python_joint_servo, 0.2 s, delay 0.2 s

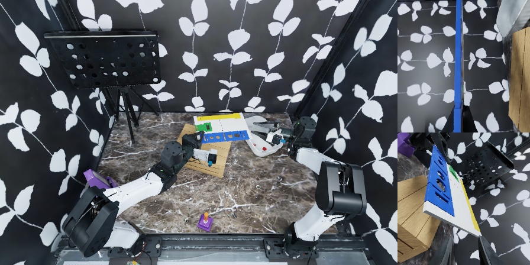R joints -7 97 57 41 -80 -57, 398 -178 265, 28 96 0, 53 -16 83, 35. L joints -37 78 41 37 -2 91, 360 50 267, 83 -56 -3, -2 3 -100, 4. Camera -120 63 871, 63 0 -78, 1 -100 1
right.servo_j([-0.114, 1.688, 0.992, 0.715, -1.398, -0.987])
right.gripper.move(0.035)
left.servo_j([-0.644, 1.368, 0.712, 0.637, -0.040, 1.593])
left.gripper.move(0.004)

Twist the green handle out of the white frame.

right.servo_j([-0.114, 1.684, 1.000, 0.680, -1.400, -1.016])
right.gripper.move(0.034)
left.gripper.move(0.000)
